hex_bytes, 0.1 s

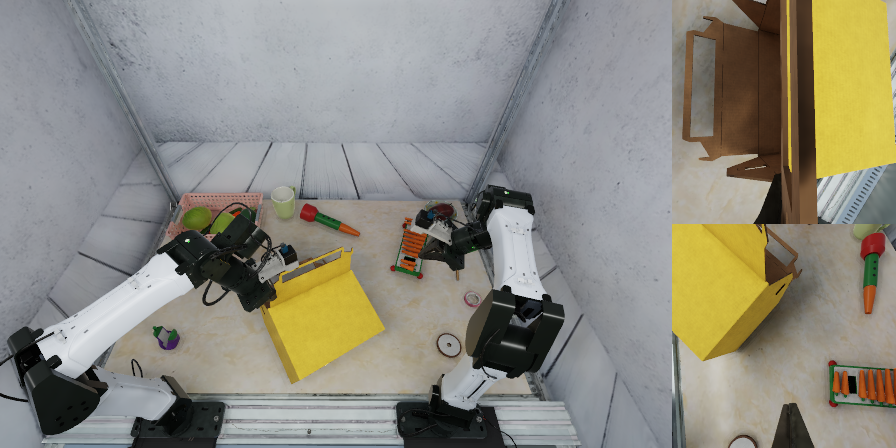R 214 617 447, -64 75 17, 26 1 96, 0. L -143 644 351, 38 91 15, 53 -8 -84, 2. Camera 875, 0 75 66, 100 -1 0

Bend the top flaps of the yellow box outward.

800800800800800800FFF7F07FA7EA82C7FB8E0FFF
